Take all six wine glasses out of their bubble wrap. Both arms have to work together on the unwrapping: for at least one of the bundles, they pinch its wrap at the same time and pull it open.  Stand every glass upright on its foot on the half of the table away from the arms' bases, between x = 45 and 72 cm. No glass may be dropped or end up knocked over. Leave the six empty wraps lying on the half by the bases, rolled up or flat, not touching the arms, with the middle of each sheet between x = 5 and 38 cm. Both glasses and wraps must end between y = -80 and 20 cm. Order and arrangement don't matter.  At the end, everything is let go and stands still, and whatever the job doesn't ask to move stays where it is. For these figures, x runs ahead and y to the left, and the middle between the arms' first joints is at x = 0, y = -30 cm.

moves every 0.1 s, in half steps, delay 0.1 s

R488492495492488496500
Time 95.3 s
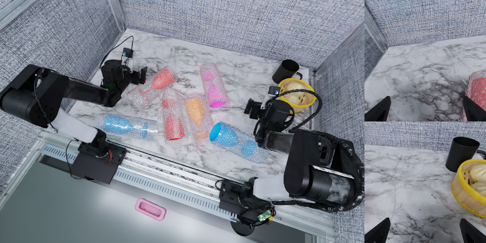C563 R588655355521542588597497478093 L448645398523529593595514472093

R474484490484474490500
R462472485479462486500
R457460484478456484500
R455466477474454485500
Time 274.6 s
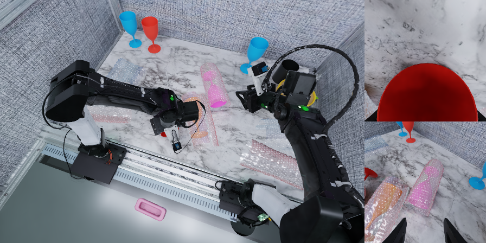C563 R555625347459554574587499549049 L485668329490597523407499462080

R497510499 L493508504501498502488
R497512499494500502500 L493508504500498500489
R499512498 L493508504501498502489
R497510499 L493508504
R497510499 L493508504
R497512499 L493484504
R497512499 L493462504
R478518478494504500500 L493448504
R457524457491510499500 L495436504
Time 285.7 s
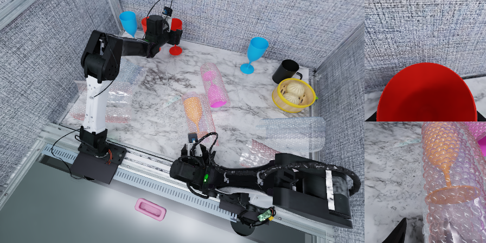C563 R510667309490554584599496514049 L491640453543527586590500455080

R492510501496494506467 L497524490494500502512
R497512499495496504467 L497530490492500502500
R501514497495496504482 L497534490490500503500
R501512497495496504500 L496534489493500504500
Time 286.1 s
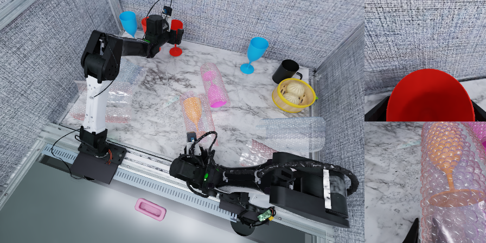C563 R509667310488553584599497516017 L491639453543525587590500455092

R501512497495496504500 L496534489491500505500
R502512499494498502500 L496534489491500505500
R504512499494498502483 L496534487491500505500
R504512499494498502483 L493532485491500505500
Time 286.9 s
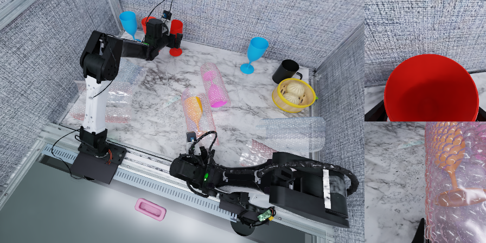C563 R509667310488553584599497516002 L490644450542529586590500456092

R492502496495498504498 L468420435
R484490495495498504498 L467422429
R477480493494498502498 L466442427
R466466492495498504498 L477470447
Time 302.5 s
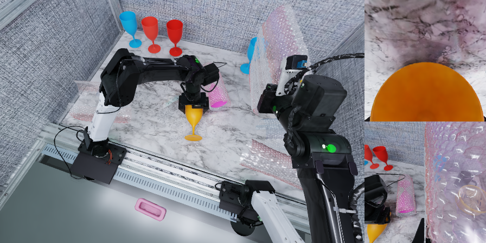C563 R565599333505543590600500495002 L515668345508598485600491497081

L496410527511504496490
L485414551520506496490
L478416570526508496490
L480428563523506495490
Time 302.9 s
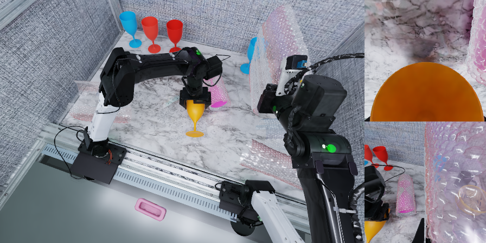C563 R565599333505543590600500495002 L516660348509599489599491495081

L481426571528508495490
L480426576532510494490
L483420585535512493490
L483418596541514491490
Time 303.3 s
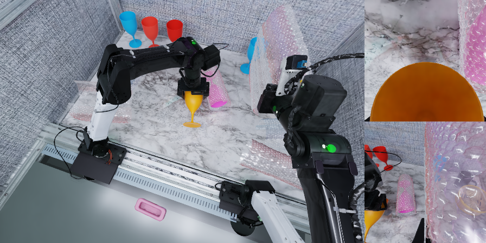C563 R565599333505543590600500495002 L513654358509600500599491492081

L487416603546514492490
L493420595546514492490
L498422597547514489490
L500422603549514489490
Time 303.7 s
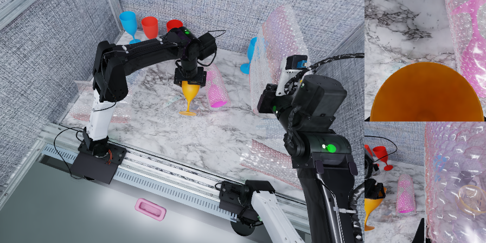C563 R565599333505543590600500495002 L511649370510598515599493486081

L500424599546512487490
L500424605549512489490
L499426608549512489490
L500428603549512489490
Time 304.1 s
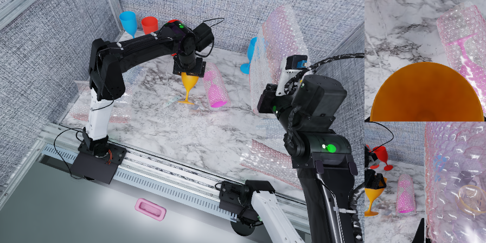C563 R565599333505543590600500495002 L510644382514594531598492480081

R488492495500488500498 L496426606549512490490
R478484490501476497498 L496424611551512490490
R470480486501468496498 L497420608551512490490
R460470481502460493498 L496416611553512489490
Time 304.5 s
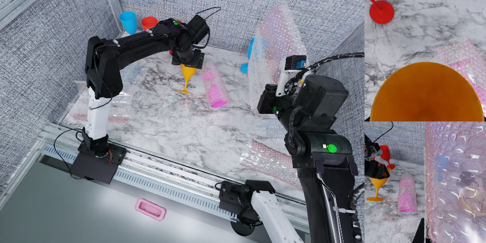C563 R564600332501544590600499500002 L509641395517588545596494474081

R452460480504454492498 L496412613557512488490
R453462479504456494498 L500410603553510489490
R451470478504452494498 L505406606559510487490
R448476475504448492498 L510400610563512486490
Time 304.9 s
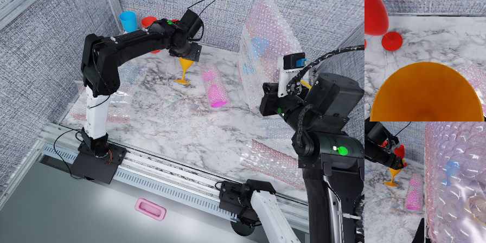C563 R559595330486542590598496517002 L508638408521578559595498469081

R455480477503456495498 L510412589555510487490
R450482476504452494498 L515410592558508485490
R450490474504448492498 L523410598563508482490
R449502472504442492499 L535420602569508478490
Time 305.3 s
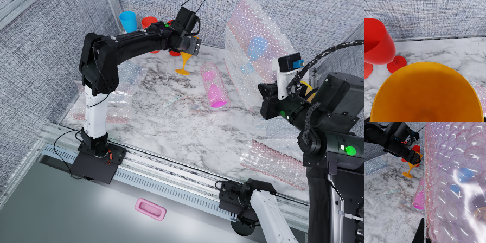C563 R554594328470542586593492536002 L509635419527565571593501464081

R448510470503438491498 L541430607572508475490
R450522468504434492498 L547456607571508471490
R449528466504434492498 L549476602568508470490
R450532463506432494498 L541488581558506471490
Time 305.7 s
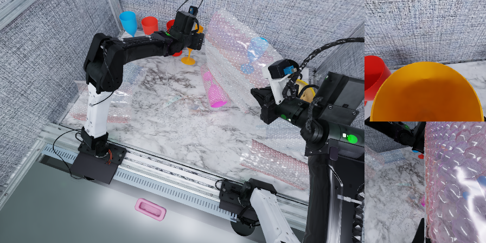C563 R550598326451544575580488559002 L515633431535543583592502460081

R448536462509432495498 L533486563550506473490
R450536462511434496498 L519460540541506476490
R452538463512434498498 L511440528534504481490
R455544464511434501498 L505434522527504485490
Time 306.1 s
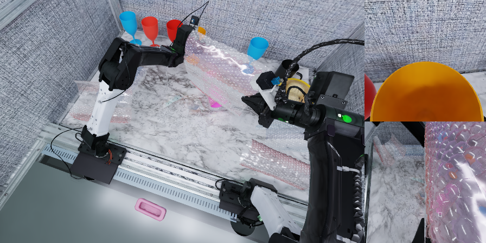C563 R545606323434546559558483579002 L519641438539528588591501459081

R455548466509436501498 L502440520522502489490
R457544463509436503498 L501450516518502492490
R456540462512438505498 L499454517517502493490
R459548458508452504498 L499454517517502493490
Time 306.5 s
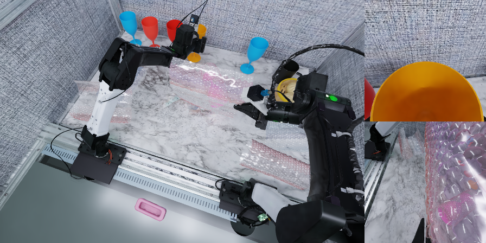C563 R541616322421548539532478592002 L520638439540524589591501459081

R468556458506466500498 L499456517517502493490
R475558460502480499498 L499456517517502493490
R479566461494490496498 L499456517517502493490
R486570463493496490499 L499458517515502493490
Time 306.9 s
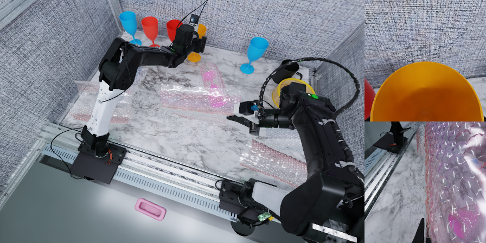C563 R538627317417549527516475595002 L520638439540524589591501459081

R488572462489500487498 L499458515515502493490
R490572457482502485498 L499458517515502493490
R491574452476504483498 L499458517515502493490
R493568452474504483498 L499458517515502493490
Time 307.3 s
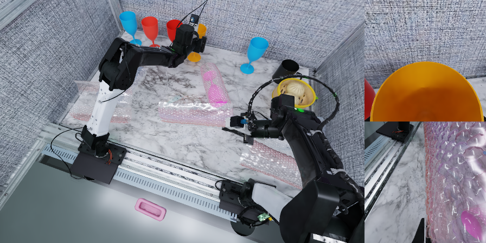C563 R536639312420556524512476596002 L520638439540523589591501459081

R494570447471506482498 L499458515515502493490
R494568449469506483498 L499458515515502493490
R494566447470506484498 L499460515515502493490
R496546461475506489498 L502462512513502494490
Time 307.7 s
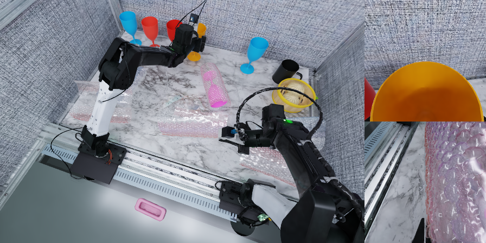C563 R535651305427565519511484598002 L519637439540522589591501459081

R497538465479506492498 L504464511513502494490
R497532470480504492498 L503466510511502494490
R495532466481504493498 L503466510511502494490
R495528466481502493498 L503466510511502494490
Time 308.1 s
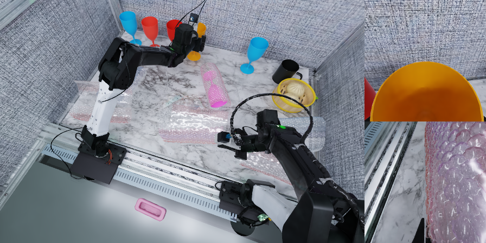C563 R535657302431570516512490599002 L519637439540522589591501459081

R496524468482504495498 L503466510511502494490
R498524467481502493498 L503466510511502494490
R499528465479502492498 L501468510511502494490
R500530462478502490498 L501472510509500495490
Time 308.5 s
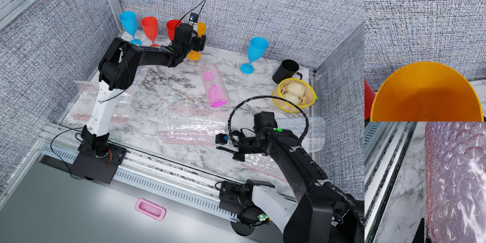C563 R534659301431570516513491599002 L519636440541520589591501458081

R502534460477502488498 L502478506507500496490
R506534460477502488498 L503486503
R509530462477502488498 L503492503
R509526463479502488498 L503494501
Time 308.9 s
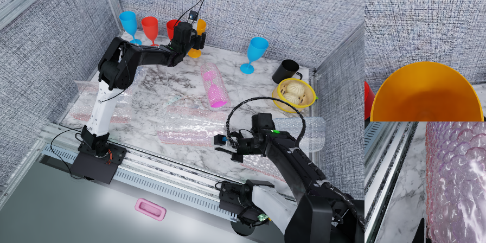C563 R533660300430570515513492599002 L519633440541517590591500458081

R509526463479502488498 L503494501
R510524465479502488498 L503494501
R510524465479502488498 L503496501
R510524465479502488498 L503496501
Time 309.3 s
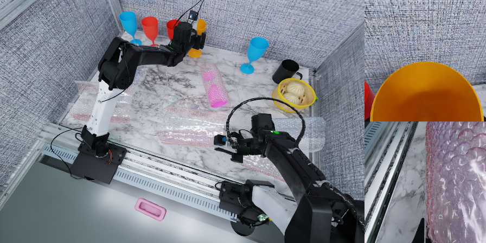C563 R533661300430570515514492599002 L519633440541517590591500458081

R510524465479502488498 L503496501
R510524465479500488498 L503496501
R510524465479500488498 L503496501
R510524465479500488498 L503496501
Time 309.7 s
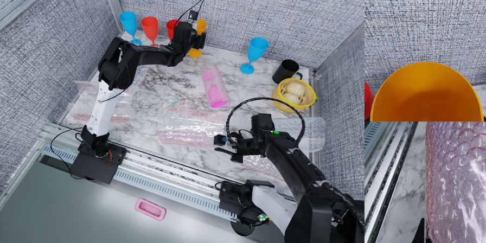C563 R533661300430570515514492599002 L519633441541517590591500458081

R510524465479500488498
R510524465479500488498
R510522465479500488498 L500504500
R510522467481500487498 L500506500
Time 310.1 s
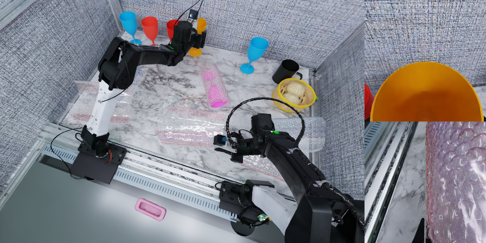C563 R533661300430570515514493599002 L520632441541516590591500458081

R511522469482500489498 L500506500
R511520469482500489498 L500504500
R511520469482502489498 L500504500
R511520469482502489498
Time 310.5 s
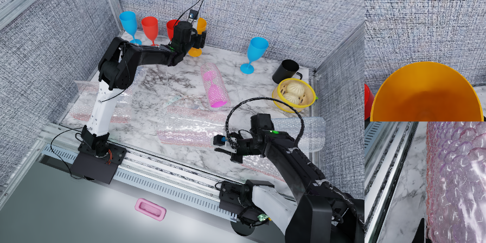C563 R533661300430570514514494599002 L520632441541516590591500458081

R511520469484500488498
R512520471484500488498
R512518471484500488498
R512518471484500488498
R512518471484500488498
R512518471484500490498
R512518471484500490498
R510518474486500490498
R511516475486500490498
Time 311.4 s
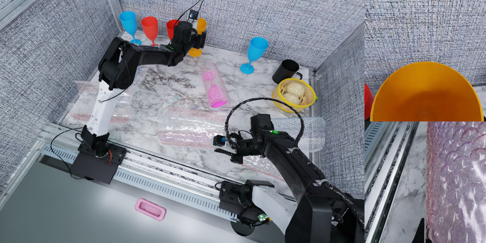C563 R533661299431571513514495599002 L520632441541516590591500458081

R511516475486500490498
R510516478486500490498
R510516478487500492498
R510516478489500491498
R510516478489500491498
R510514478489500491498
R510514478489500491540 L500516500494500502490
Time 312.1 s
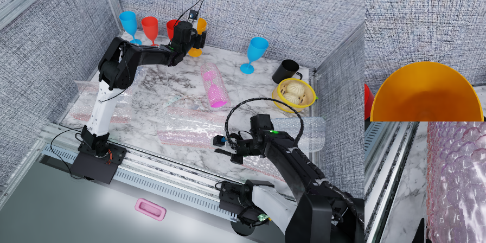C563 R533662298431571513514496599002 L520632441541516590591500458081

R510514478489500491540 L500530500491500505490
R501504485491500499535 L500542500487500506490
R492492494498500507510 L499552498485500507490
R502482499501500510505 L499550498487500506490
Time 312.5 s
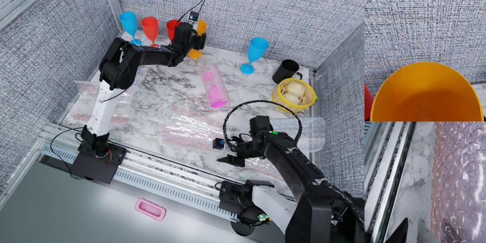C563 R536666295438578508514501599047 L520635441541519589591501458081

R515476500502500512500 L499542498489500504490
R535466497504500511500 L497538499492500502490
R549456501506498511500 L497534499494500500490
R540428502507494510500 L497530499
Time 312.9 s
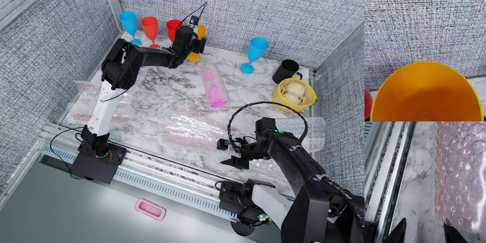C563 R541665294439579508517503599050 L520641441541523588590502457081

R527410498508490512500 L497528499
R511408494508490512500 L496524499
R506424511507510515500 L496518499
R505440530509530514500 L495516497
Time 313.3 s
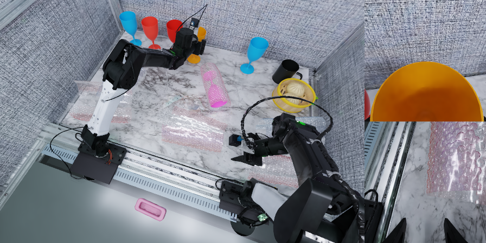C563 R548656295439579509515501599050 L520643441541523588590502457081

R509450554511546515500 L495516497496498499514
R511452572516554516500 L495516497496498499510
R514456590518560517500 L495516497496498499511
R516460602523562518500 L495518497
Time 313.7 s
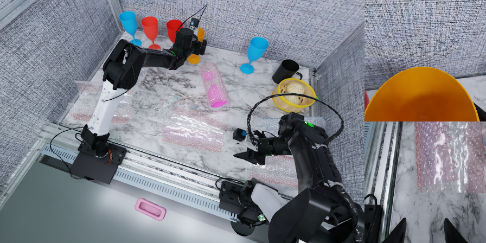C563 R551653299441579519532501595050 L520643441541522588590502457091

R517466606525562519500 L492518496
R515474606526562521500 L492518494
R510478604524560524500 L484508476496498499500
R509476606526560523500 L476496459497498499500
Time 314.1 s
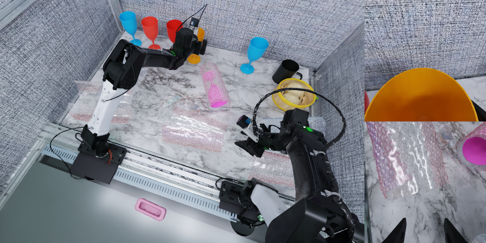C563 R555653310450577539559497581050 L520643441541522588590502457093

R510474608528558522500 L469482443501498497500
R512472610531560519500 L472440440506498492500
R510470604531556517500 L473402435515498487500
R510466596532550515500 L474390433518498486500
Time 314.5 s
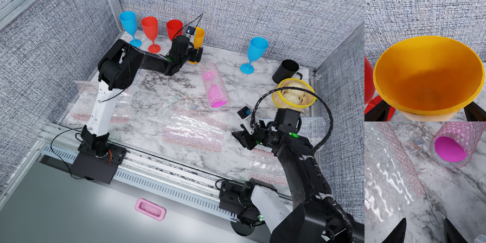C563 R555656321459573555579499561050 L515648434541526587590503457093

R512460589531544513500 L472406433515498487500
R510458570529532512500 L476434453511496490500
R506462570527532512500 L483460472506496494500
R501468567527530512500 L489476485503496497500
